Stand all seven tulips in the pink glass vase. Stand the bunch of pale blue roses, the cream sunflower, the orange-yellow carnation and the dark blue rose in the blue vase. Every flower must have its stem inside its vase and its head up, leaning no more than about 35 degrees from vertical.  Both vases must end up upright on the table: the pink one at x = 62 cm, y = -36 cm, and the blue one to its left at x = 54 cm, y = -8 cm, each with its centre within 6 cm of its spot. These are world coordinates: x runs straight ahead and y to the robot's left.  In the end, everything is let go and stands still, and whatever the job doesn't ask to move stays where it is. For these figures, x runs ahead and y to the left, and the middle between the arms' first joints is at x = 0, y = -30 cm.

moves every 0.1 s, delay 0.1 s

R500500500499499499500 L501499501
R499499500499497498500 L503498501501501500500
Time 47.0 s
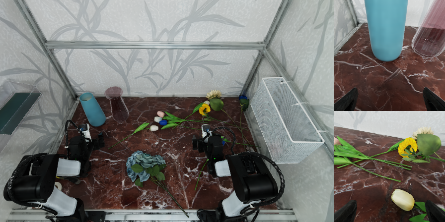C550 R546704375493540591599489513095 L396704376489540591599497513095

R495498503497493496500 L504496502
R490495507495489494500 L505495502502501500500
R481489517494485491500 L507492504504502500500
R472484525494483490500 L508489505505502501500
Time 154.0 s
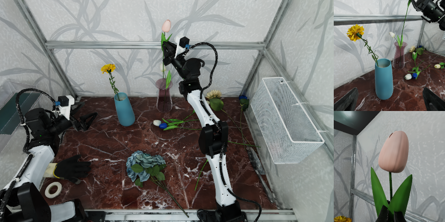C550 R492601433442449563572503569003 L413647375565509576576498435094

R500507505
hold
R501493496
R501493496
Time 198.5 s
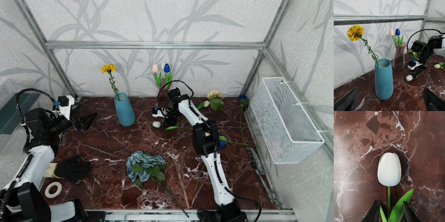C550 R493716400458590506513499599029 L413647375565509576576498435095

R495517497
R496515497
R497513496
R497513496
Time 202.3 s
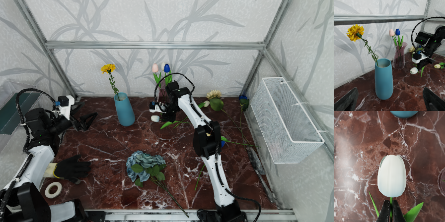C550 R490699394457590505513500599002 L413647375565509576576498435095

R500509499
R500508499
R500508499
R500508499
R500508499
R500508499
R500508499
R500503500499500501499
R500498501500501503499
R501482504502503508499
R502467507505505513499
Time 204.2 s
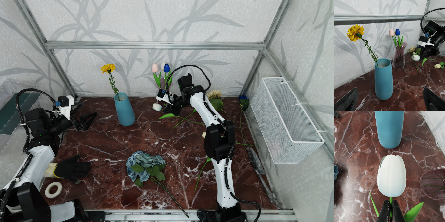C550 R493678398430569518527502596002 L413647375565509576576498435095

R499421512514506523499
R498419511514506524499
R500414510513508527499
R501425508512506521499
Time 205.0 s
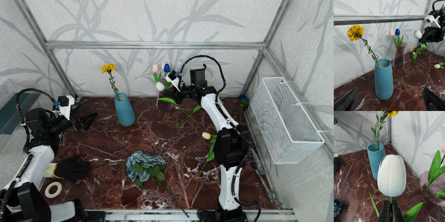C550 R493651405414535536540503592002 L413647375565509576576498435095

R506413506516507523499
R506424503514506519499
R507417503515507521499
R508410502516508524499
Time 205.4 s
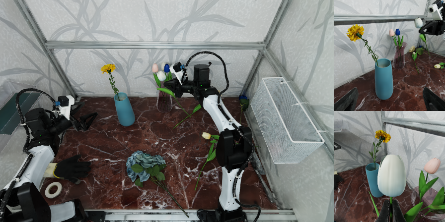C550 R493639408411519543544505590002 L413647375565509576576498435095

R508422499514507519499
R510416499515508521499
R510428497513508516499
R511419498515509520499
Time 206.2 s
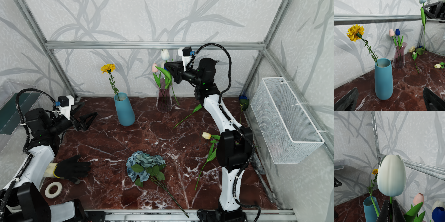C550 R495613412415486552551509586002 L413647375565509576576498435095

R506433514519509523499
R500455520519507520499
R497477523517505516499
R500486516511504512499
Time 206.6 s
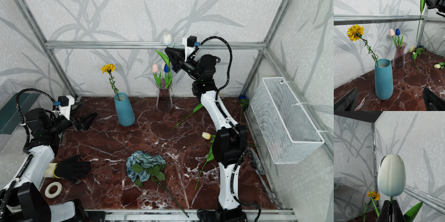C550 R494602419421466551553504584002 L413647375565509576576498435095

R502482509511504511499
R504472502512504510499
R504466499515504510499
R503472499513504510499
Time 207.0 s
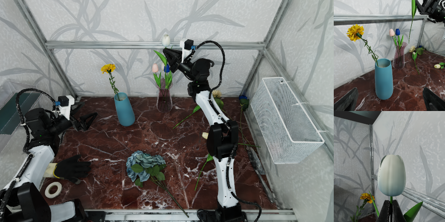C550 R493604424423460550554501584002 L413647375565509576576498435095

R502480502510503509499
R501485504508503508499
R501485504508503508499
R502484503507503508499
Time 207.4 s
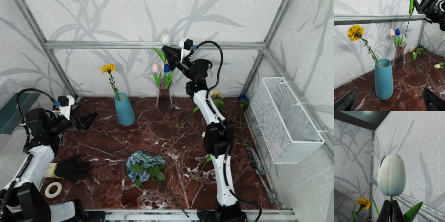C550 R492605426424455547554497584002 L413647375565509576576498435095

R503482500506503508499
R504481497505503507499
R505480495504503507499
R505479495505503507499
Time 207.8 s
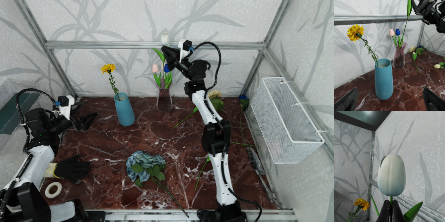C550 R492605427424454546554496584002 L413647375565509576576498435095

R505479495504503507499
R505480495504503506499
R504484496503503505499
R504489497502502504499
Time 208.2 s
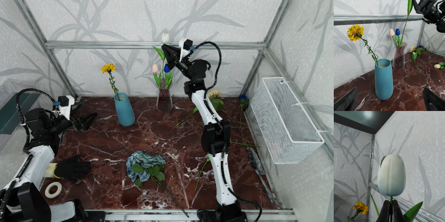C550 R492603427427450546555496583002 L413647375565509576576498435095

R503491498502501502499
R502493497
R501496498
R500504502
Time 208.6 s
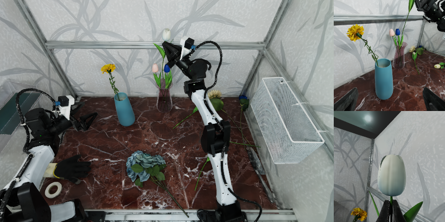C550 R493599426429446546557495582002 L413647375565509576576498435095

R500505503
R499505503
R499505503
R499505502
R500504502
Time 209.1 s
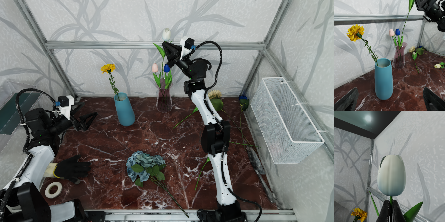C550 R493599426429447546557495582002 L413647375565509576576498435095

R500504501
R500504501
R499504501
R499502500
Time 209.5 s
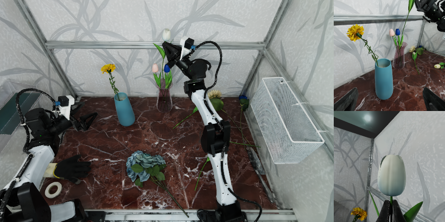C550 R493600426429447546557496582002 L413647375565509576576498435095

hold
hold
R499503501499500500509
R498506503498500499500
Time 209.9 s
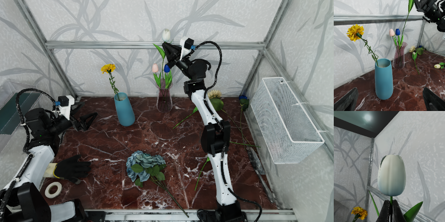C550 R493600426428448546556496583002 L413647375565509576576498435095

R497515508496500498500
R496520511494500498500
R493531517491500497500
R491541523489501495500
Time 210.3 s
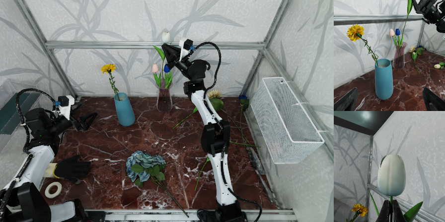C550 R492604428427451548556499583003 L413647375565509576576498435095

R492537520491501496500
R490541520490501494500
R488542519490500494500
R489535515492500494500
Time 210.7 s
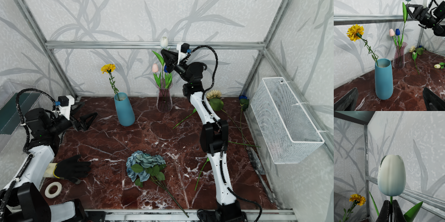C550 R490615434426460554557505582003 L413647375565509576576498435095

R488540514492500492500
R487542512492500491500
R489533508494500491500
R490539506494499488500
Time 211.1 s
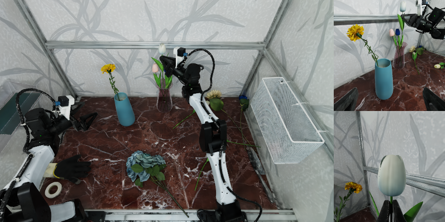C550 R488627438424471558558510581003 L413647375565509576576498435095

R492546505493499484500
R494541504494499485500
R496540502493499483500
R499533500495499483500
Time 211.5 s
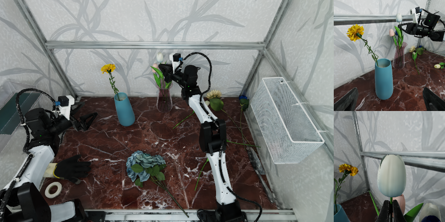C550 R486641440421487559559509580003 L413647375565509576576498435095

R499527499496499485500
R499527499495499486500
R499521498497499488500
R500517499498499489500
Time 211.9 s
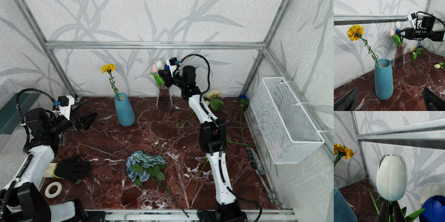C550 R486652441419503559559507580003 L413647375565509576576498435095

R500512499499498491500
R500507499501498493500
R500507500501499495500
R500510501501499497500
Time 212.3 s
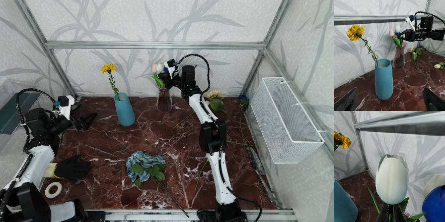C550 R486655440419510558558505581003 L413647375565509576576498435095

R500510501
R500511502
R500513502
R500507502503499499500
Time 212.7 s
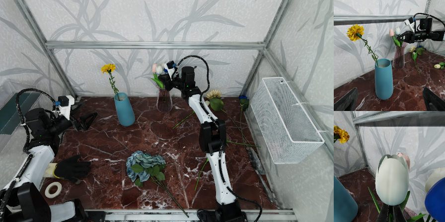C550 R486658440419513557558506581003 L413647375565509576576498435095

R500503501504499499500
R500500501504500500500
R500500501503500500500
R500498501503500500500
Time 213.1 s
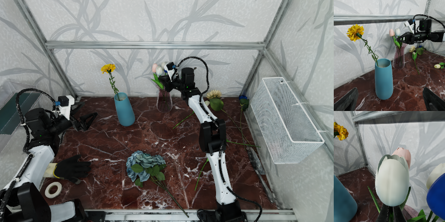C550 R486661440419513557558506581003 L413647375565509576576498435095

R500494501504500500500
R500494501504500500500
R500494501504500500500
R500495501
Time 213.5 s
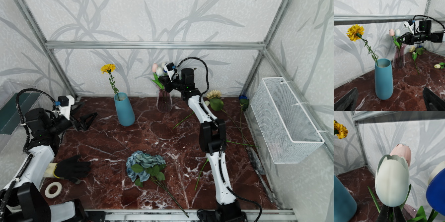C550 R486660440419513557558504581003 L413647375565509576576498435095

R500496501
R500497501
hold
hold
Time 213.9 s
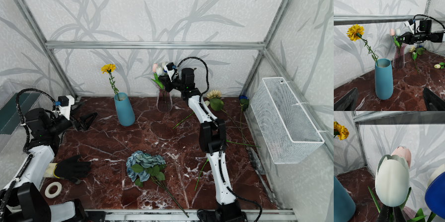C550 R486659440419511558558503581003 L413647375565509576576498435095

hold
R500499500500500500522
R500499500500500500522
R500500500499500500513
hold
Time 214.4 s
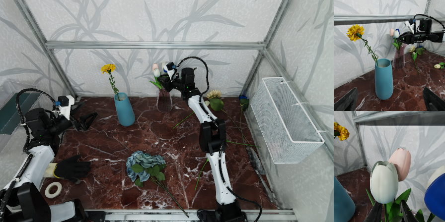C550 R486659440419511558558502581024 L413647375565509576576498435095

R500502500
R500505500
R502504499
R504503497
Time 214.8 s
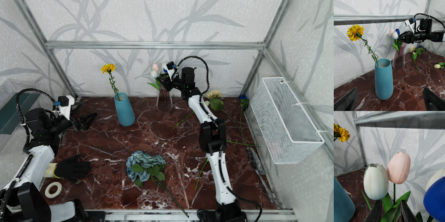C550 R486658440419510558558502581024 L413647375565509576576498435095

R513499491
R521495486
R532485478498503501500
R540483473496506501500
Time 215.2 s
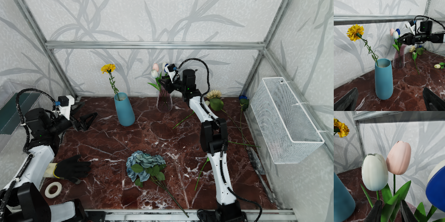C550 R490662438420513558559504581024 L413647375565509576576498435095

R533479476498506501500
R524478482497511502500
R518477486496517502500
R520482487493522502500
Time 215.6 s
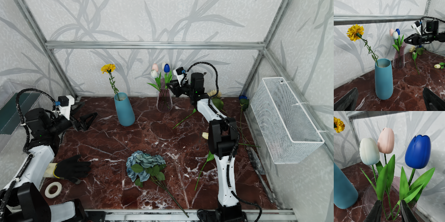C550 R500665433426520564567510574024 L413647375565509576576498435095

R520481488492525503500
R522486488491526503500
R525493489490527503500
R530500489489527502500
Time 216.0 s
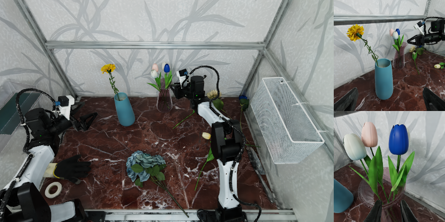C550 R505666430442527577581517556024 L413647375565509576576498435095

R533504489488528502500
R536510489488528502500
R537513489488528502500
R528504490493521502500
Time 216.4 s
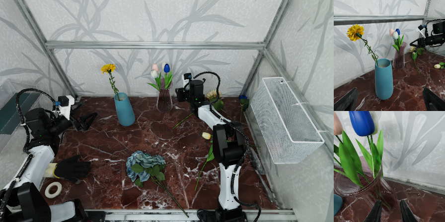C550 R515674429463539584593523530024 L413647375565509576576498435095

R527506491493520502500
R528507491493520502500
R526504491495518502500
R528510492493519502500
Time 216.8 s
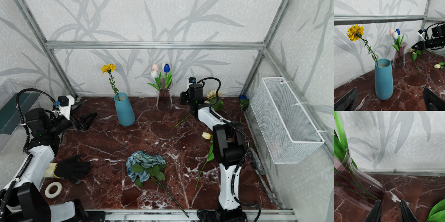C550 R522682428478547586596524511024 L413647375565509576576498435095

R531516493492521501500
R526512494494518501500
R527520495491520501500
R528528497489523501500
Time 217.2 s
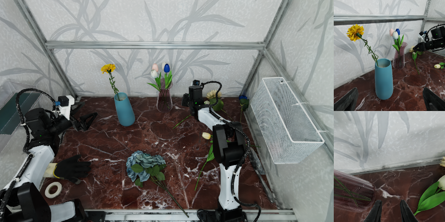C550 R528686427491552585597525494024 L413647375565509576576498435095

R530535499486526501500
R531537499485528501500
R530533497485528500505
R528527496486528500505
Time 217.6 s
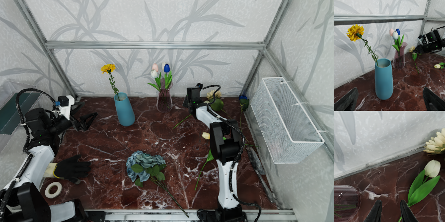C550 R535697429509563577592523469026 L413647375565509576576498435095

R522518494489522500500
R520517492490521499500
R518516490489519499500
R517515492490518499500
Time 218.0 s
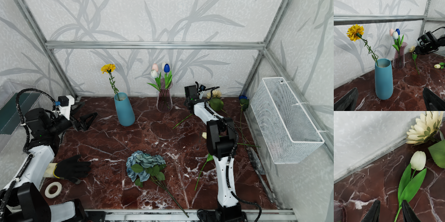C550 R540701430523570568584521450029 L413647375565509576576498435095

R515513491491515499500
R514513489491514498500
R512511490492513498500
R512510491492513498500
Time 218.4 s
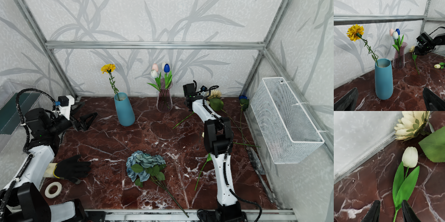C550 R542705431529575560578518440029 L413647375565509576576498435095

R513511490492513498500
R513511490491513497500
R512509489492511497500
R511507488494508497500
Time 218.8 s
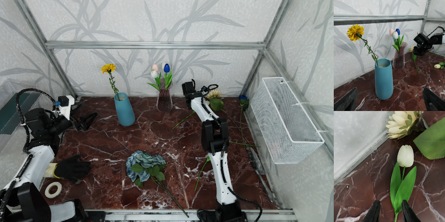C550 R543707432534578553571515432029 L413647375565509576576498435095

R510506486495505497500
R508502489496504497500
R508502490497504497500
R508500491498504497500
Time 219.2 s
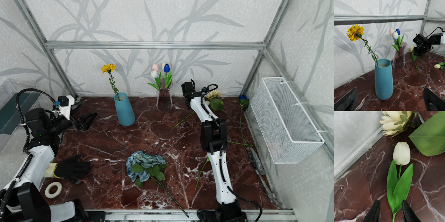C550 R544708430535579550570513430029 L413647375565509576576498435095

R506499494499503497500
R504499495499502498500
R503496497
R501496499
